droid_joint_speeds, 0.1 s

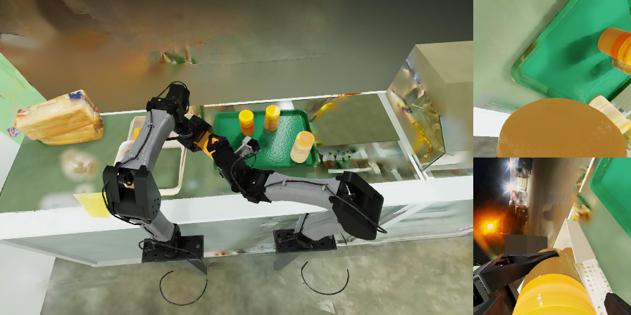R joints 60 74 41 13 37 93, 278 51 206, 90 33 -29, -21 -26 -94, 86. L joints -12 92 85 -67 24 -59, 320 94 182, 15 -44 -89, 66 -63 42, 58. Camera -175 2 897, 50 -1 -86, -6 -100 -2

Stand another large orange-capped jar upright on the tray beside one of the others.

[0.01, -0.02, -0.02, -0.01, 0.01, 0.02, 0.25, 0.00, 0.00, 0.01, -0.01, 0.00, 0.00, 0.48]
